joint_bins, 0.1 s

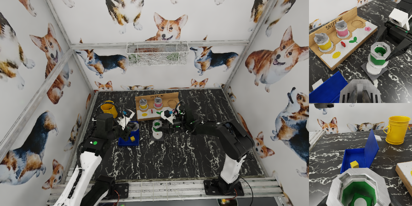R joints 32 106 55 25 -58 -20, 319 33 139, 1 97 -23, 100 -2 -4, 54. L joints -14 51 48 -32 26 16, 265 169 240, 63 -58 -52, -68 -73 0, 8. Camera -119 58 878, 64 -1 -77, -3 -100 -1

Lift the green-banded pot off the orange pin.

129 128 123 132 127 129 120 128 128 128 128 128 128 0
